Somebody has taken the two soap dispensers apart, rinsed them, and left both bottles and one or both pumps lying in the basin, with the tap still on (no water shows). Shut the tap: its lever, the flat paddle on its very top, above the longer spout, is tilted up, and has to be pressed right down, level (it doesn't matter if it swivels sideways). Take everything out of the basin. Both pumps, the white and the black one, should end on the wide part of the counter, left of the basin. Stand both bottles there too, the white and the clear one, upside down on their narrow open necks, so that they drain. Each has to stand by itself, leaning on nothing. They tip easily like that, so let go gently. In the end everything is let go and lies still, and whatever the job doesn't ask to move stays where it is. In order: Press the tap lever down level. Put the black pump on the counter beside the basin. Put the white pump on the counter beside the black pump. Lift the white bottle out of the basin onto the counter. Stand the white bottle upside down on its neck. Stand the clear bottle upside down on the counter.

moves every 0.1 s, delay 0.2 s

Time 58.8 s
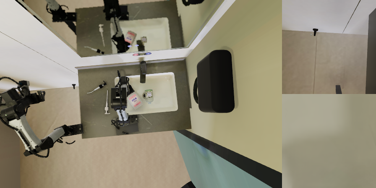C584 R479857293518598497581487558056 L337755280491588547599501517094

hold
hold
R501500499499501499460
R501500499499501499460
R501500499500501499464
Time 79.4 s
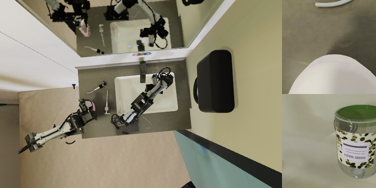C584 R523821292461591487592540500091 L404801259492587549598499518051

R519519499496493494500 L496504496497500502490
R518519499496494495500 L496504496497500502490
R517519499496494495500 L496504496497500502490
R515519499496494495500 L496504496497500502490
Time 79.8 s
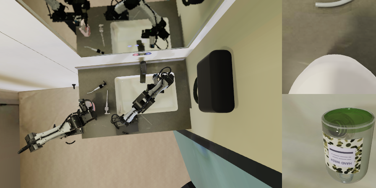C584 R526824293463592485593538503091 L404801259492587549598499518051

R514518498496493495500 L496504496497500502490
R513516498496494495500 L496504496497500502490
R513513497497495495500 L496504496497500502490
R512512497497496495500 L496504496497500502490
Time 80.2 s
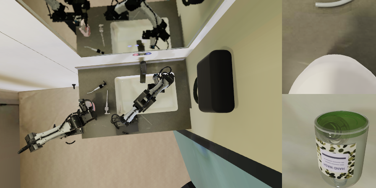C584 R527827294464592484593537505091 L404801259492587549598499518051

R512511496496496495500 L496504496497500502490
R511511496496496495500 L496504496497500502490
R511511495496496496500 L496504496497500502490
R509509496497497496500 L496504496497500502490
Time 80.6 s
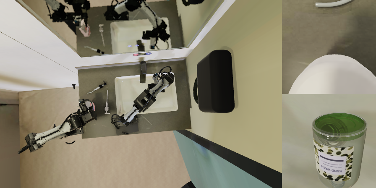C584 R527828294465592484593537506091 L404801259492587549598499518051

R507506497498498497500 L496504496497500502490
R504502498 L496504496497500502490
R502501499 L496504496497500502490
L496504496497500502490
